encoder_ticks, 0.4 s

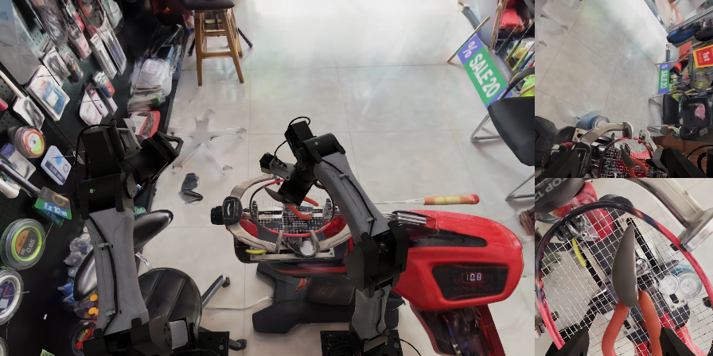R joints 22 109 112 -80 -10 -37, 362 -49 1140, 12 25 -96, 87 -50 -2, 57. L joints 14 80 98 -54 31 -35, 375 239 1321, 80 -33 -51, 18 -68 71, 69. Camera -90 4 1902, 55 1 -83, -1 -100 -2
2296,3291,3321,1139,1933,1628,57,2210,2953,3166,1430,2405,1646,69

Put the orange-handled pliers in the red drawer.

2304,3313,3344,1167,1939,1589,57,2210,2953,3166,1430,2405,1646,69
